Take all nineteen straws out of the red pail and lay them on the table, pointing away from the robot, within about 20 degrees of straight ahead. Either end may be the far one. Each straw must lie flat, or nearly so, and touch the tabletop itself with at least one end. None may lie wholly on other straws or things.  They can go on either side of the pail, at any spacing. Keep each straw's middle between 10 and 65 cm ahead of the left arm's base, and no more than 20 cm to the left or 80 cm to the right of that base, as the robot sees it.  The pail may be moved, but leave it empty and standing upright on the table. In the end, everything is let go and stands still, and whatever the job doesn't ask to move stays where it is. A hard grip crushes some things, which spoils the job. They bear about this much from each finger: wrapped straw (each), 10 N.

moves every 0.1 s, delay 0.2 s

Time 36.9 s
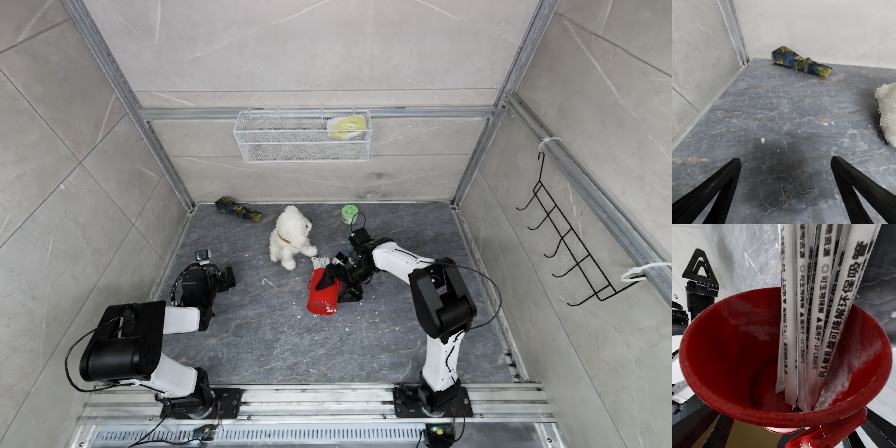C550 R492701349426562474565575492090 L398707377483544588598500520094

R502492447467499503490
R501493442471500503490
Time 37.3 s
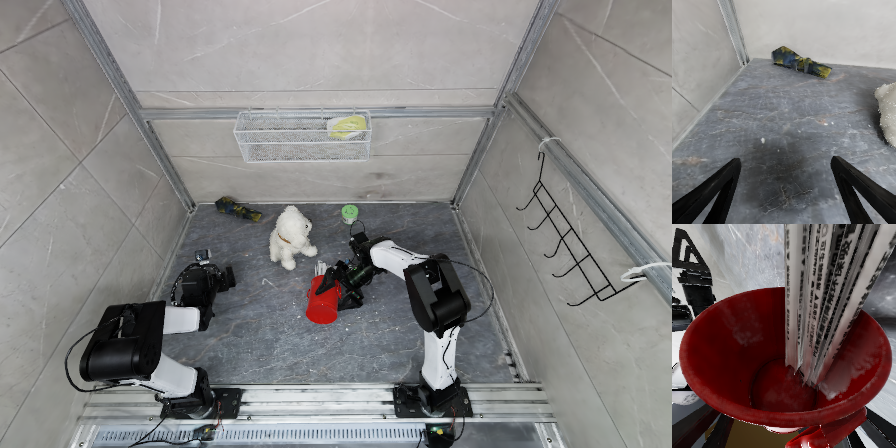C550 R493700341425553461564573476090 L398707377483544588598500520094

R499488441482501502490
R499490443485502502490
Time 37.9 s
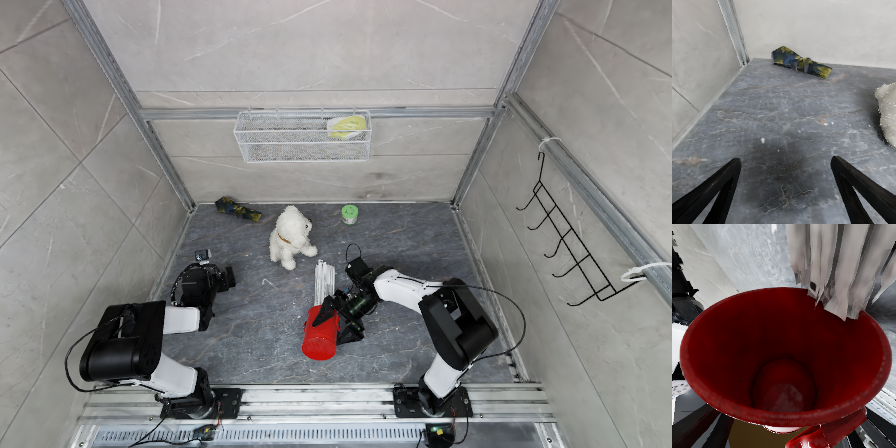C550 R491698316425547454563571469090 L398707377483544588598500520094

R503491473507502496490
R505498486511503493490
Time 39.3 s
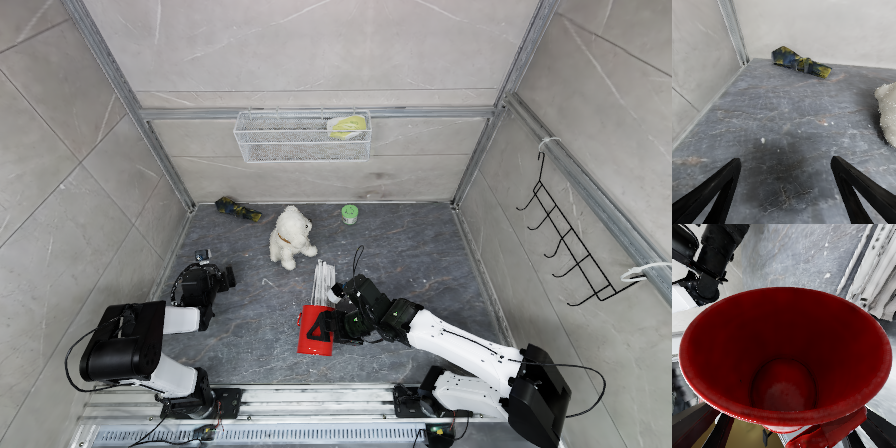C550 R490687312424564494563576516090 L398707377483544588598500520094

R510518505515500492490
R510518504513500492490
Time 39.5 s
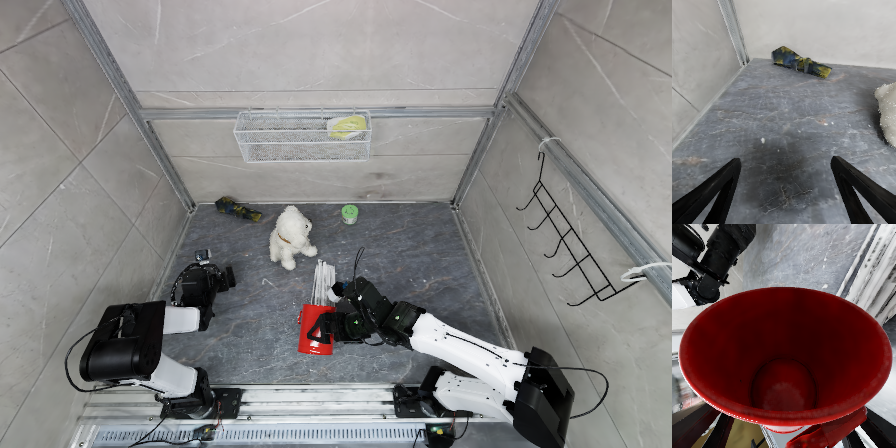C550 R490687314424565502564573524090 L398707377483544588598500520094

R509517504510499493490
R509518503505499493490
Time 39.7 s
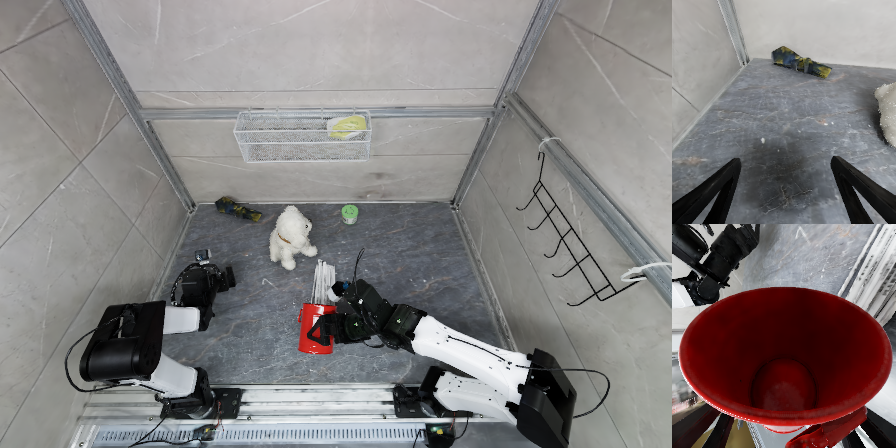C550 R490687314425566507565571529090 L398707377483544588598500520094

R508519500502499493490
R508519497500499493490
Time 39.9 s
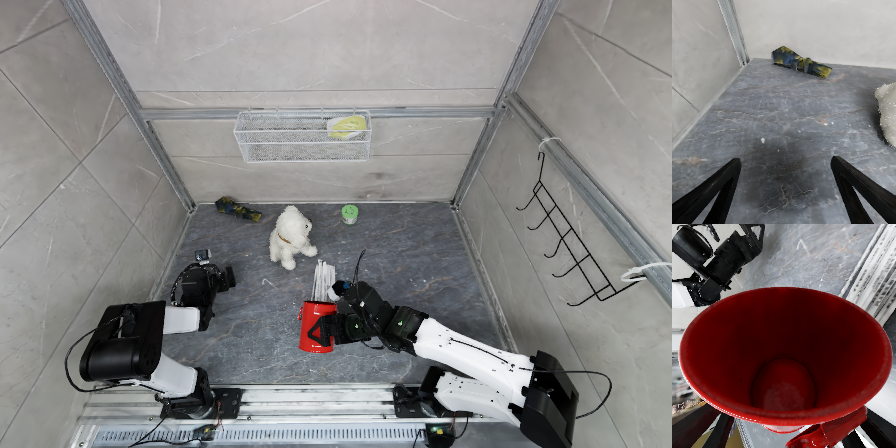C550 R490686316425565511565569533090 L398707377483544588598500520094

R508520496499499493490
R508519496499499493490
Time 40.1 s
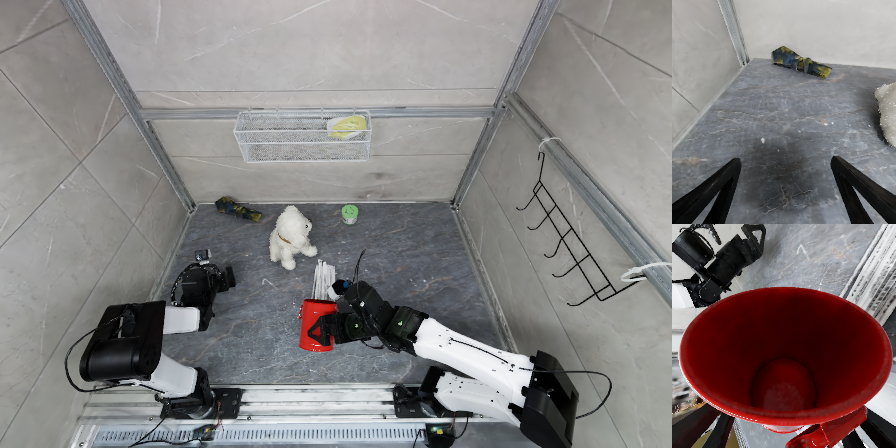C550 R490686316425565513565568534090 L398707377483544588598500520094

R508519496498499493490
R508519495498498494490
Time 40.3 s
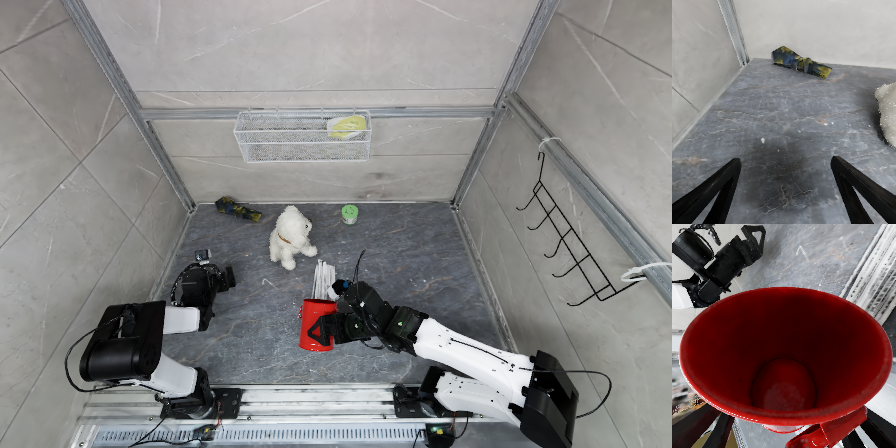C550 R490686316426565513565567534090 L398707377483544588598500520094

R508519495498498494490
R508519495498498494490
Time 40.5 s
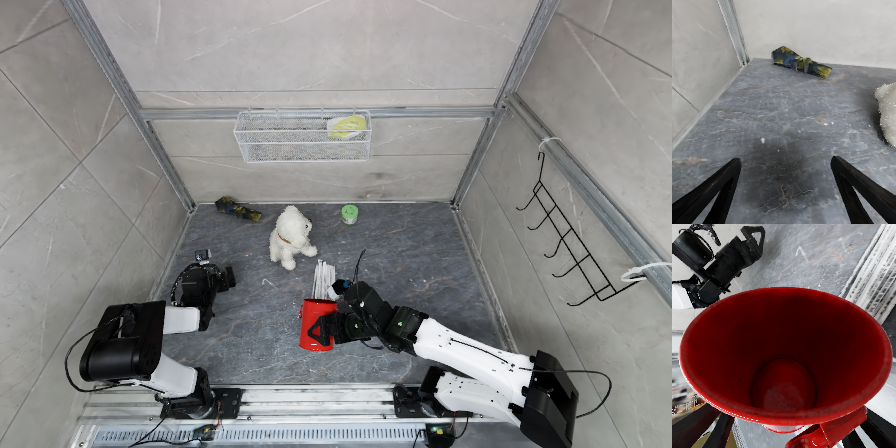C550 R490686317426566514566567534090 L398707377483544588598500520094

R508519495498498494490
R508519495498498494490
R508519495498498494490
R508519495498498494490
R508519495498499494490
R507517495497499494490
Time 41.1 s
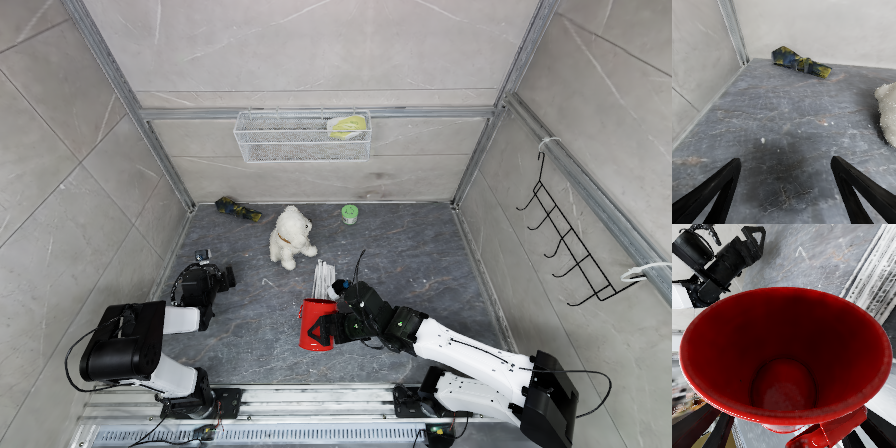C550 R490687317426566514566567535090 L398707377483544588598500520094

R505512497498499495490
R504509498498499496490
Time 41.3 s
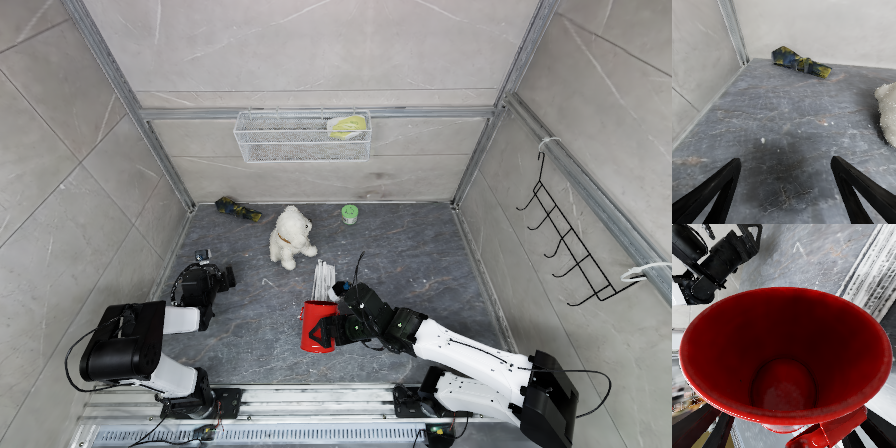C550 R491688316427567513566566535090 L398707377483544588598500520094

R504509498498500496490
R504509498498500496490
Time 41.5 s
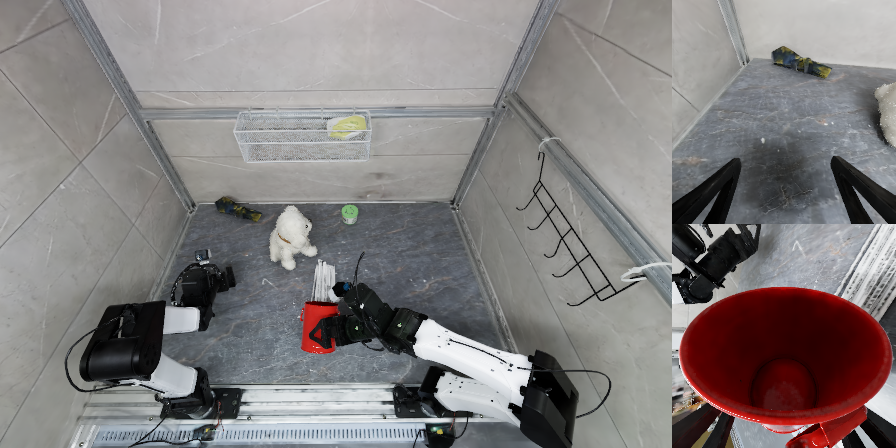C550 R491689316427567513567566535090 L398707377483544588598500520094

R504509498498500496490
R504509498497500496490
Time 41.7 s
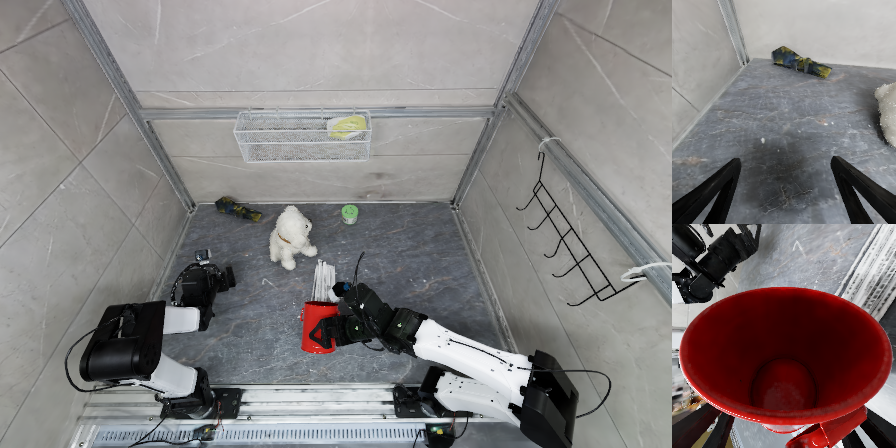C550 R491689316427567513567566536090 L398707377483544588598500520094

R504509498498500496490
R504509498498500496490
R504509498498500496490
R504509498498500496490
R504510501500500496490
R504511504502500496490
R503513513508500496490
R503514520513501496490
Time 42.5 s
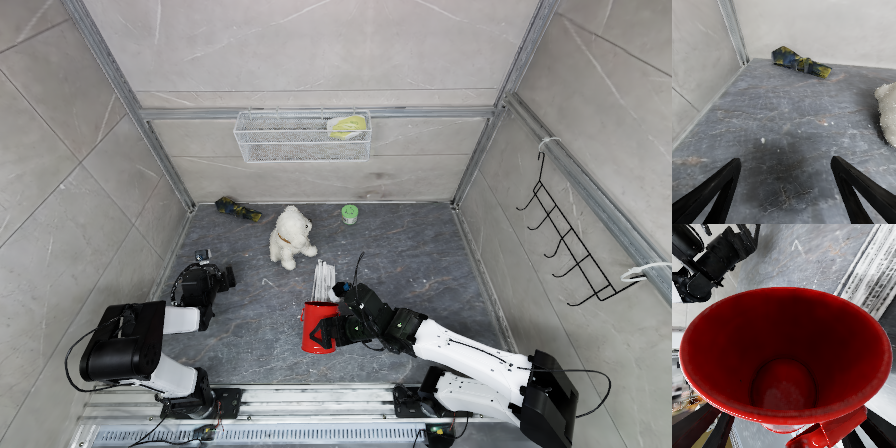C550 R492689316428568513567565536090 L398707377483544588598500520094

R501514530519501497490
R500512538524502498490
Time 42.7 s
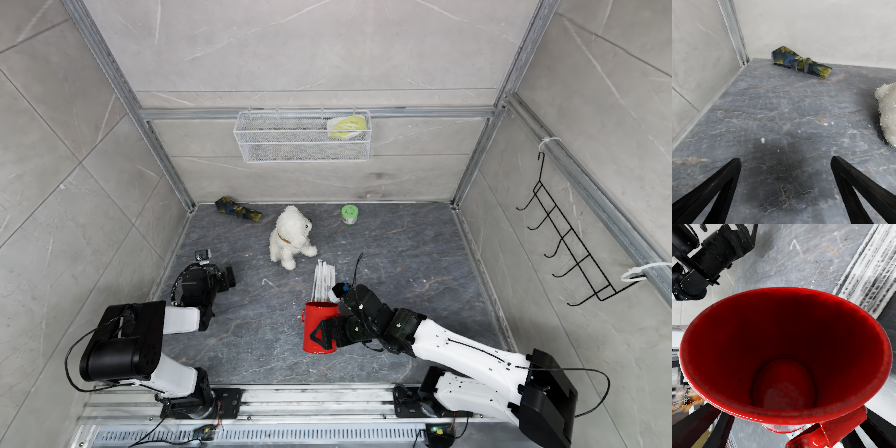C550 R492691317429569514568562538090 L398707377483544588598500520094

R498510543527501498490
R497507545529501498490
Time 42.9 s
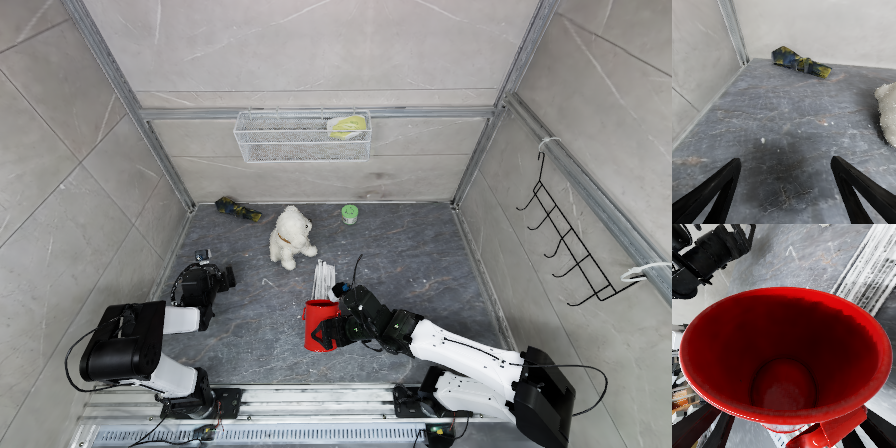C550 R492694320430569520569558543090 L398707377483544588598500520094

R496504546531501499490
R496503547532501500490
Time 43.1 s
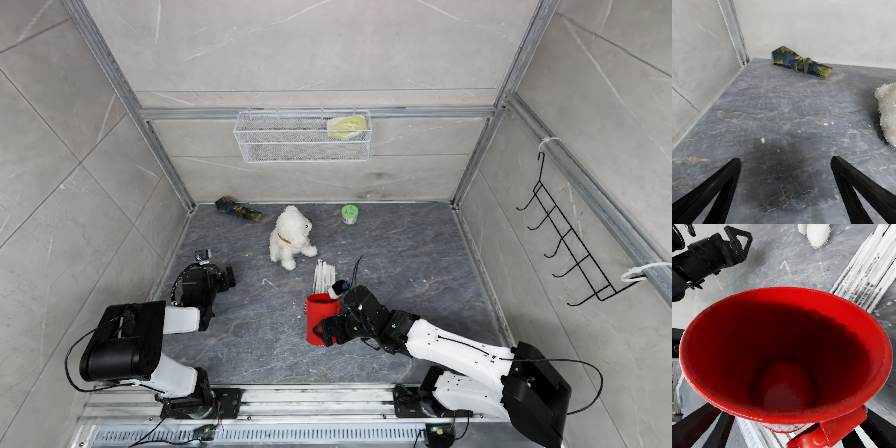C550 R493697325432568528571551549090 L398707377483544588598500520094

R496502547532501500490
R496500547533501500490
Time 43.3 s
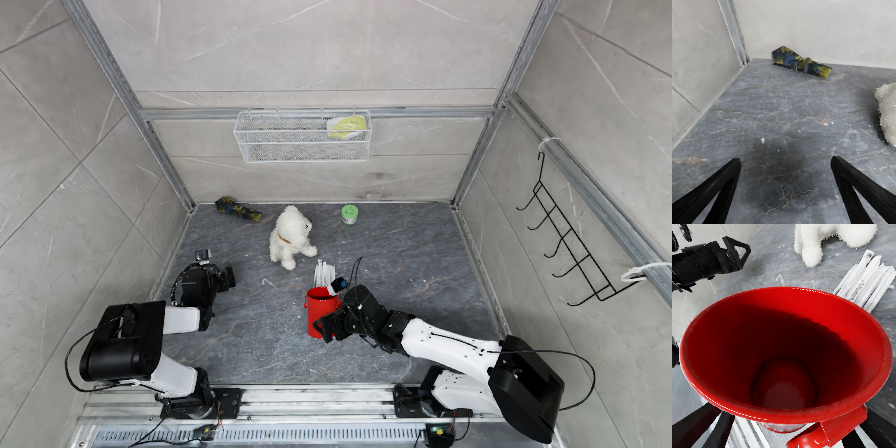C550 R493700331433565536571543556090 L398707377483544588598500520094

R495496547533501501490
R495495547534501502490
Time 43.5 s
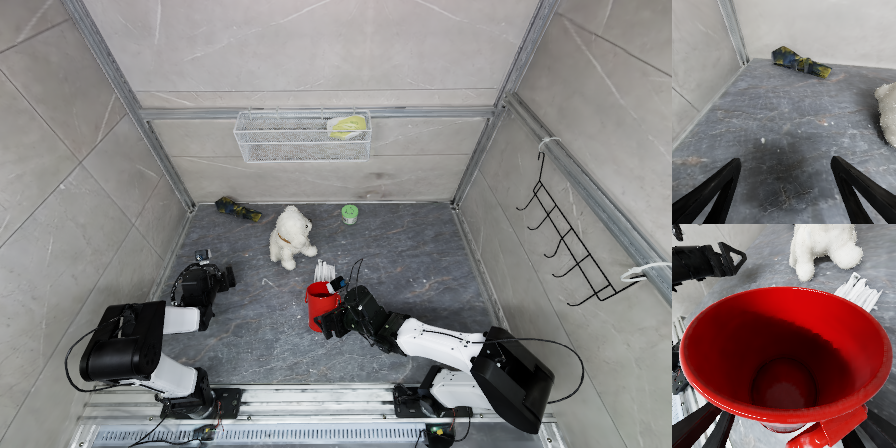C550 R493703337434561544572534561090 L398707377483544588598500520094

R497496545532501501490
R497496541530501501490
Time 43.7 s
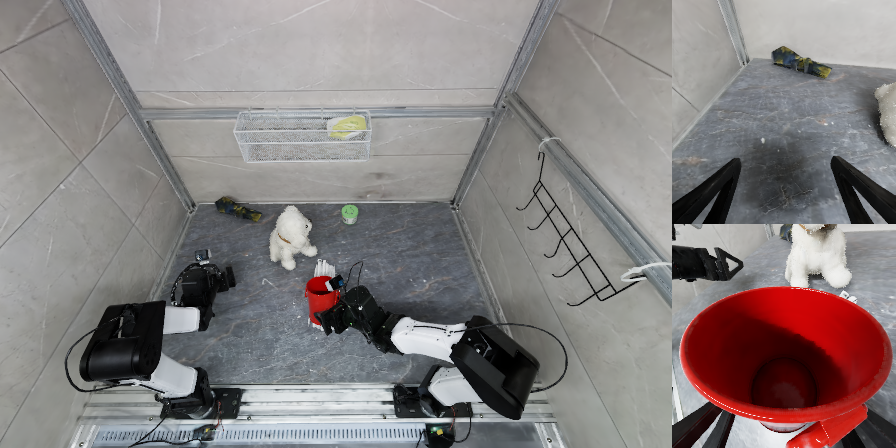C550 R492705343435555552572524565090 L398707377483544588598500520094

R500503532524501500490
R502508524518501499490
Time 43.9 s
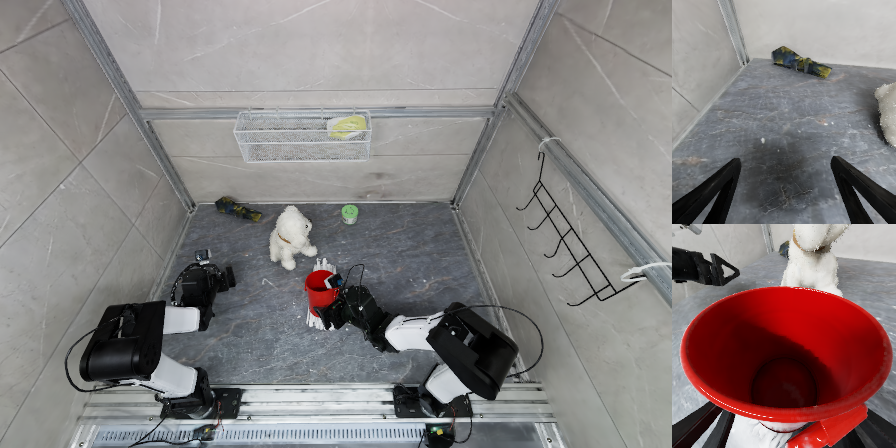C550 R491707350434548558572515568090 L398707377483544588598500520094

R505517513510501498490
R507525505504501497490
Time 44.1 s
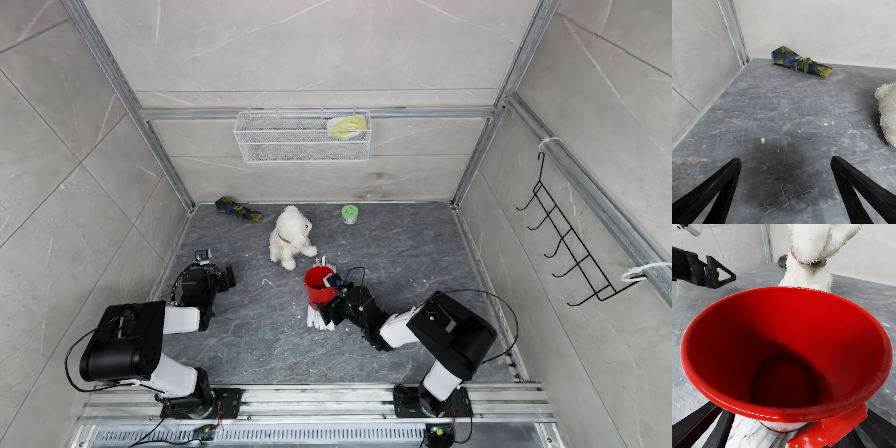C550 R491709354434541563571507570090 L398707377483544588598500520094

R507531500499501495490
R508538497495502493490
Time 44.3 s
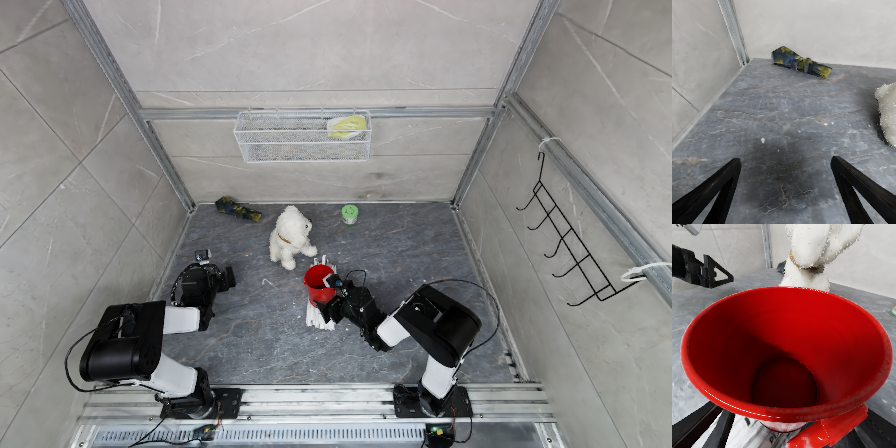C550 R490710356434537565571502571090 L398707377483544588598500520094

R505539495492502492490
R503541493490502490490
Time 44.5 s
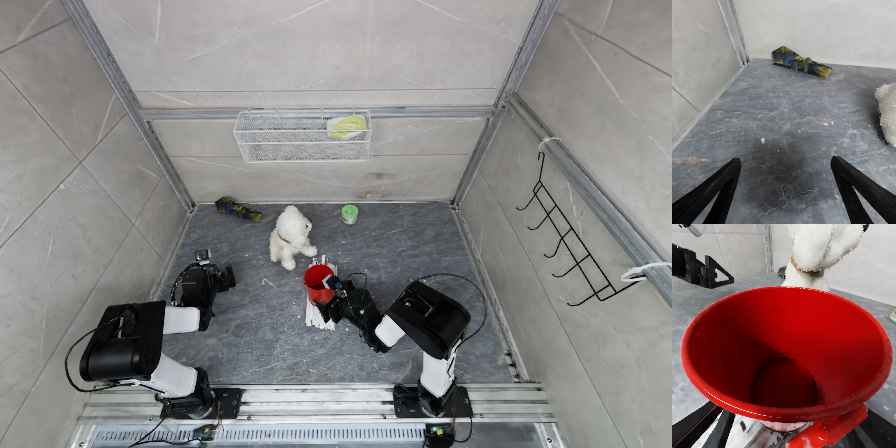C550 R490711357433534566570500571090 L398707377483544588598500520094

R503539493489503490490
R503539492488502489490
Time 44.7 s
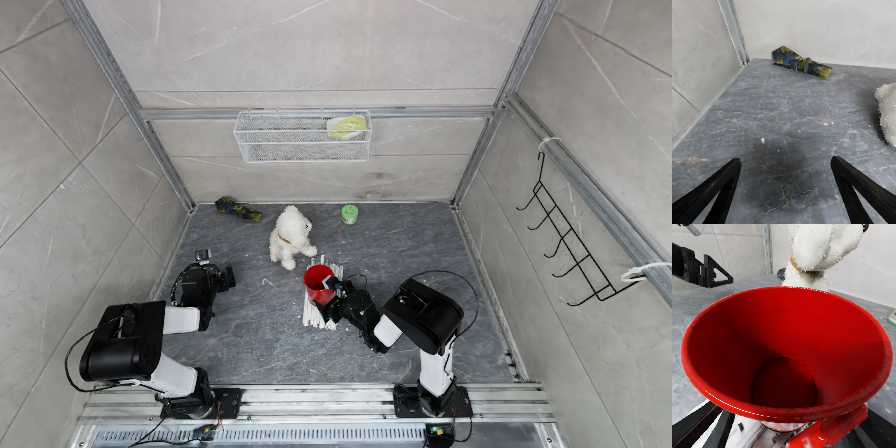C550 R490711358433532567571499571090 L398707377483544588598500520094

R509539491488502490490
R514540491488501491490
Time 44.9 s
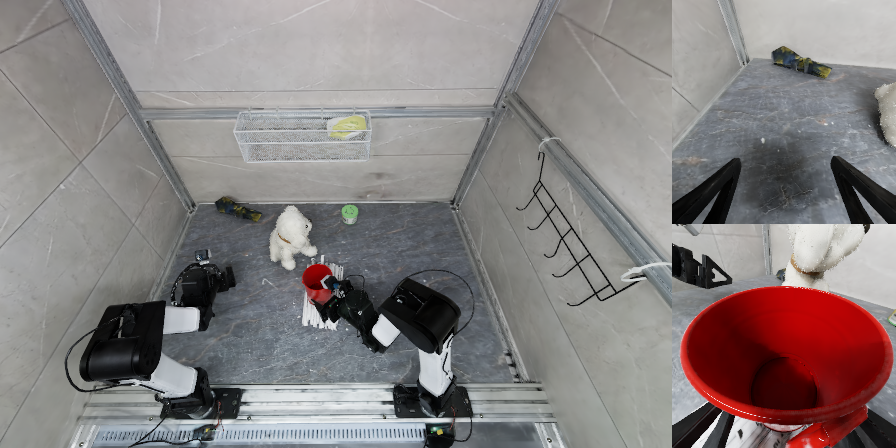C550 R488711358434532568571498570090 L398707377483544588598500520094

R523540491488501493490
R530540491488501494490
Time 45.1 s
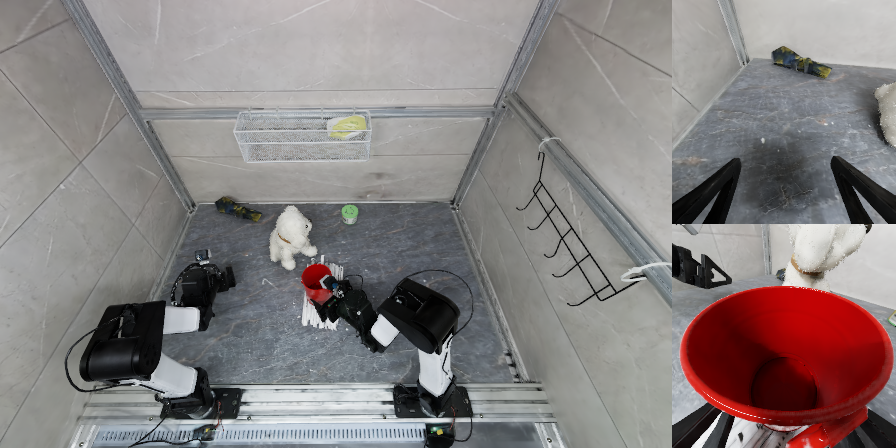C550 R488711358434532568572498570090 L398707377483544588598500520094

R533540490488501495490
R532539490488501495490
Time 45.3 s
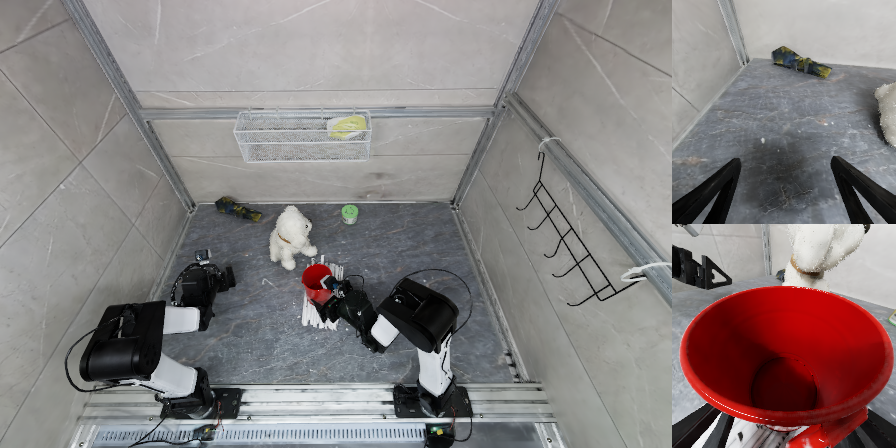C550 R489712358434531568571499570090 L398707377483544588598500520094

R522539489488501493490
R514539488487501492490
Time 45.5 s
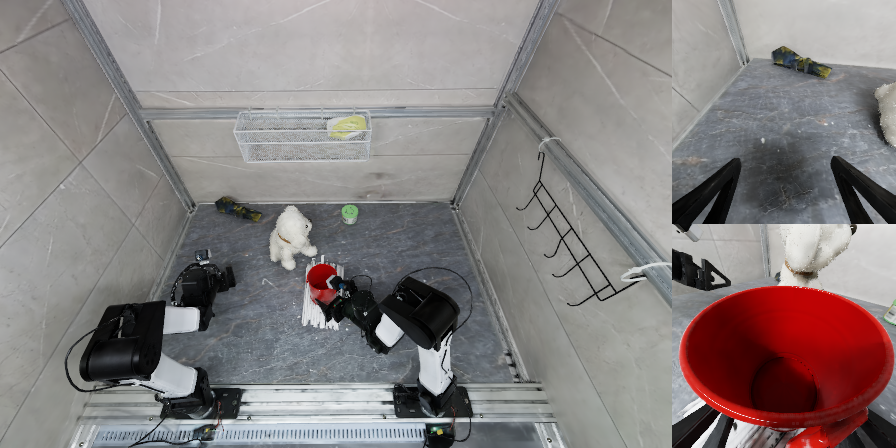C550 R492712359433530568571500570090 L398707377483544588598500520094

R502540488487501489490
R494539488487501488490
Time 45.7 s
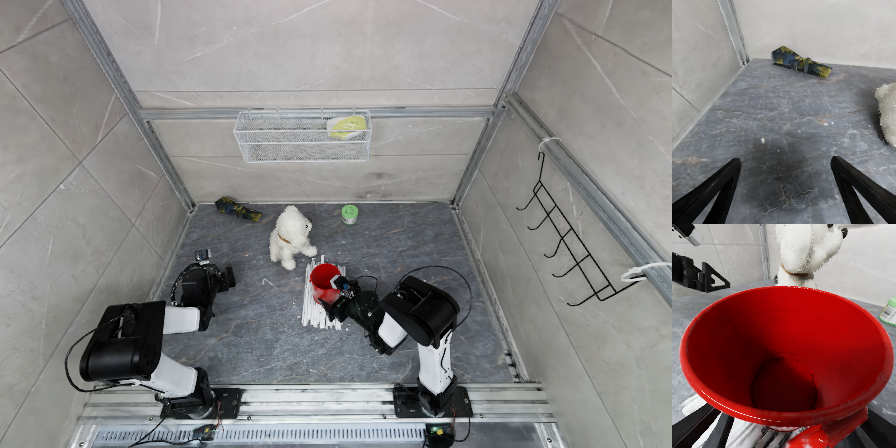C550 R494712359433528568571501570090 L398707377483544588598500520094

R486539489487501486490
R482539489487501486490
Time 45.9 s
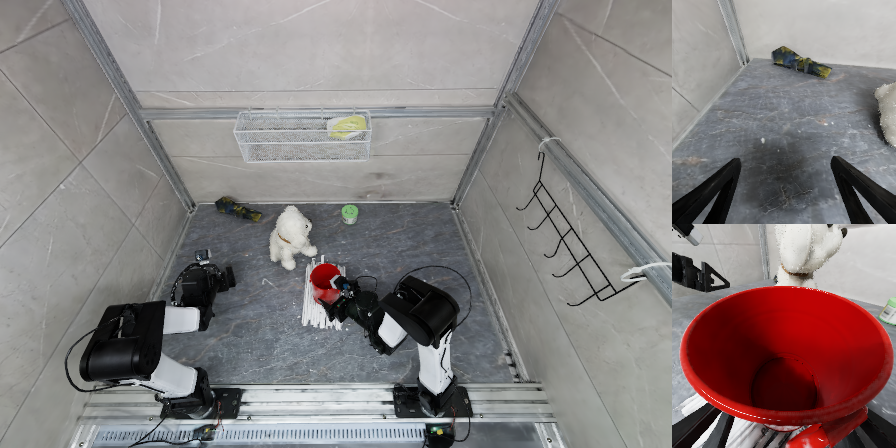C550 R494712359433529569572500570090 L398707377483544588598500520094

R484539489487501485490
R488539490487502485490
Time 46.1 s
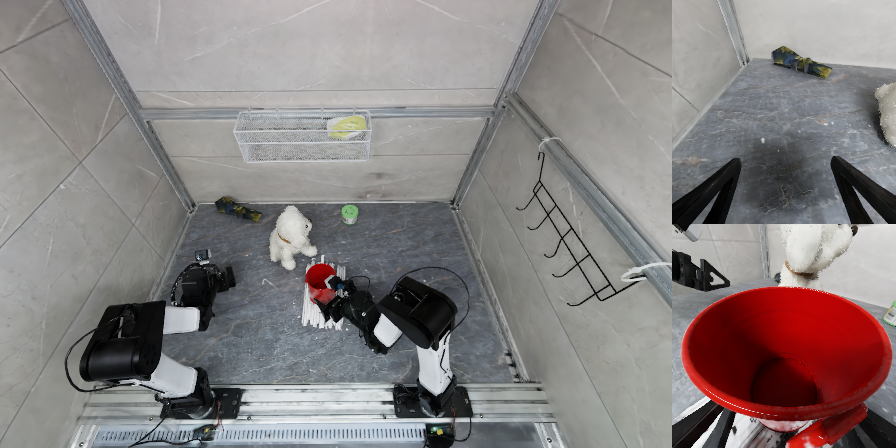C550 R489712359434530569572499570090 L398707377483544588598500520094

R499539491487502485490
R507539490488502486490
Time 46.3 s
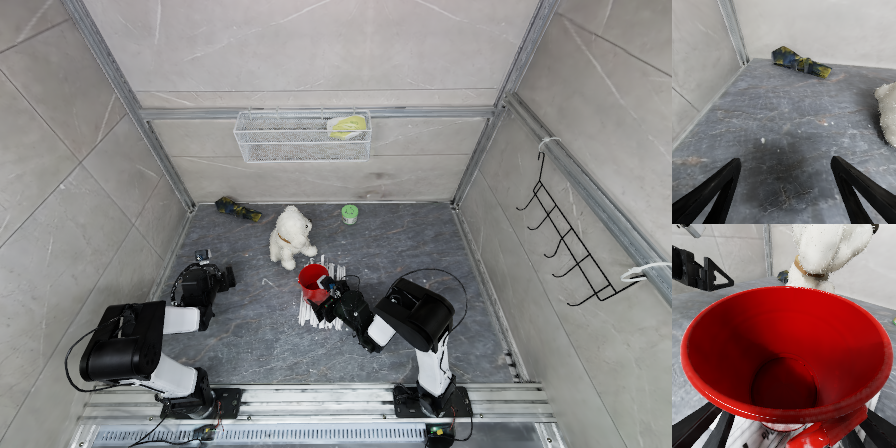C550 R485711358434531568571498570090 L398707377483544588598500520094

R521540490488501487490
R531539490488501487490
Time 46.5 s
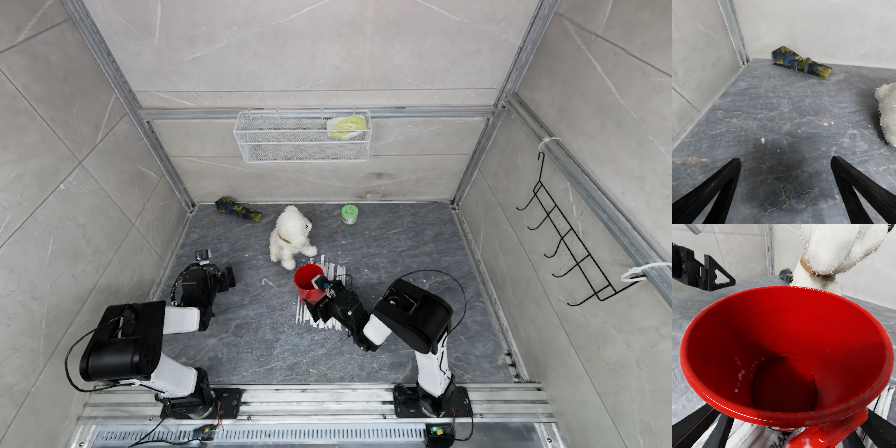C550 R482711358434533568571498570090 L398707377483544588598500520094

R540539489488501488490
R546540488488501488490
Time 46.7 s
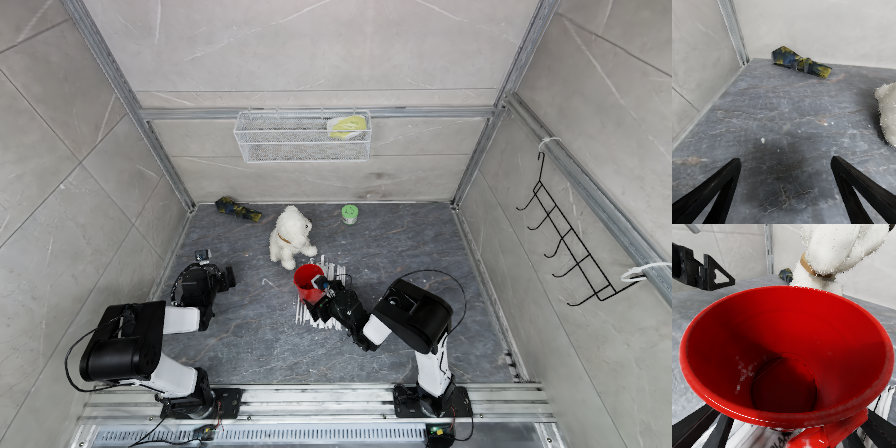C550 R482711358435533568571498570090 L398707377483544588598500520094

R547539489489501489490
R547538488489500489490
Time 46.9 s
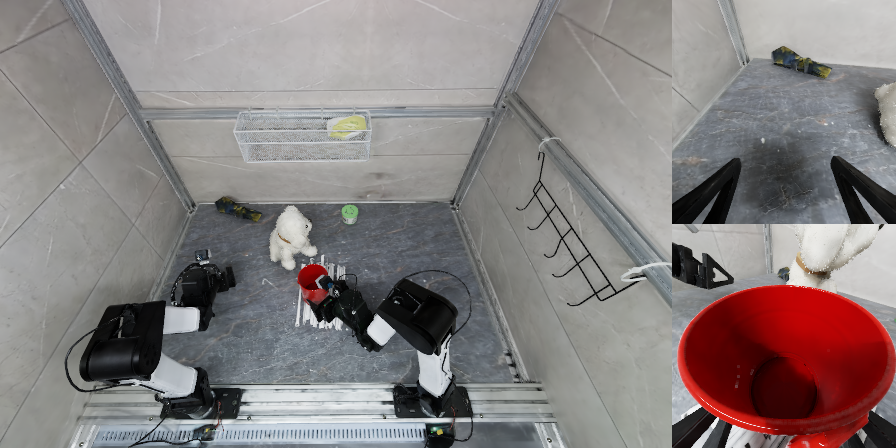C550 R486712358434533568572499570090 L398707377483544588598500520094

R546538488489500489490
R545538487489499489490
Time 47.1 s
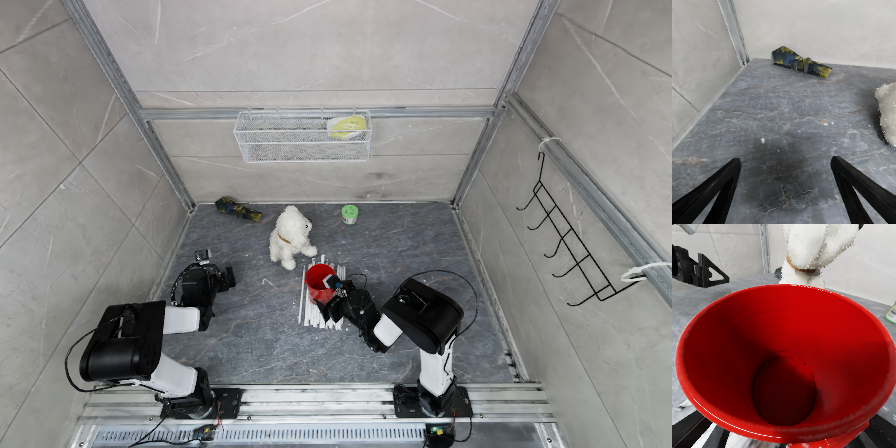C550 R490712358435533568572499570090 L398707377483544588598500520094

R541538486489499489490
R538537485489499489490
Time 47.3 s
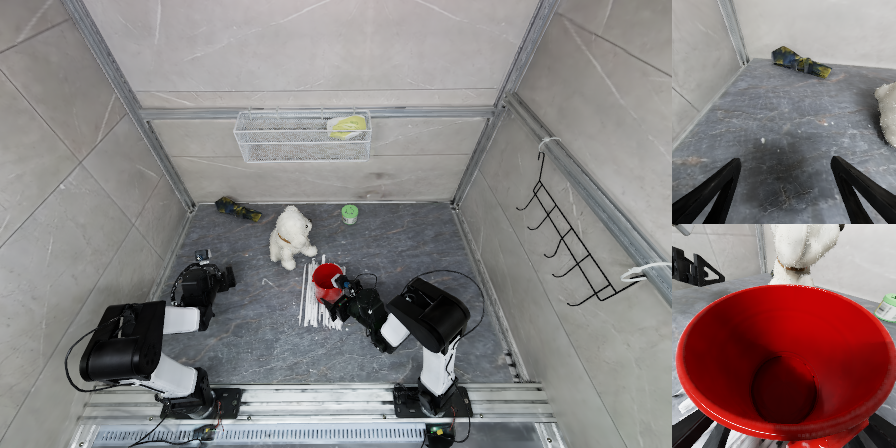C550 R496712359435533569572499569090 L398707377483544588598500520094

R531532485489499490490
R526526486490499492490
